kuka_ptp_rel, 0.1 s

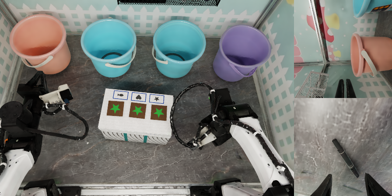R joints 8 76 53 -64 1 -115, 218 -277 86, 6 -2 -100, 84 55 4, 52. L joints 5 62 26 34 6 91, 371 325 240, 100 0 -3, -3 2 -100, 0. Camera 3 -1 873, 42 -4 -91, -1 -100 5

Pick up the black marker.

R: PTP_REL {A1 0.02, A2 0.00, A3 -0.44, A4 0.51, A5 0.03, A6 -0.18}
R: GRIP(51.7)
